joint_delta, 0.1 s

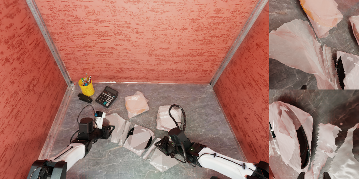R joints 39 74 28 -5 -14 75, 221 -78 54, 33 57 -75, -39 -65 -66, 23. L joints -4 77 25 14 34 -15, 317 187 82, 60 -61 -52, -32 -78 54, 25. Camera -64 66 870, 65 -1 -76, 0 -100 2

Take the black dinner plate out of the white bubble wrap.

R502525500552493504501 L500500500500500500475
